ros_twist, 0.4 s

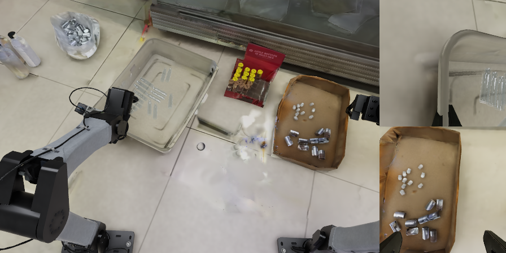R 364 -449 188, 45 -6 -89, -22 -97 -5, 90. L 359 324 73, 44 40 -80, 88 -39 28, 7. Camera -2 52 800, 45 1 -90, 4 -100 1

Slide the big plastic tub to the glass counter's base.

right_twist: {linear: {x: 0.000, y: 0.000, z: 0.000}, angular: {x: 0.00, y: 0.00, z: 0.00}}
right_gripper: {position: 0.092}
left_twist: {linear: {x: 0.041, y: -0.068, z: 0.000}, angular: {x: 0.02, y: 0.00, z: 0.13}}
left_gripper: {position: 0.000}
